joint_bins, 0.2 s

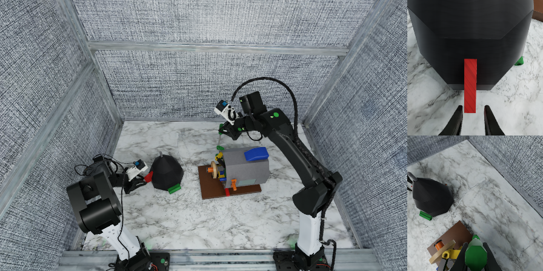R joints 29 117 130 -60 -18 -19, 432 -2 293, 41 58 -70, 82 -58 0, 17. L joints 30 105 62 -49 45 89, 317 348 59, 32 -63 -71, -86 -51 6, 26. Camera -92 98 900, 63 -3 -78, -1 -100 3

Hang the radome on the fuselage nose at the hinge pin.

128 128 128 128 128 128 13 132 128 130 122 128 133 74
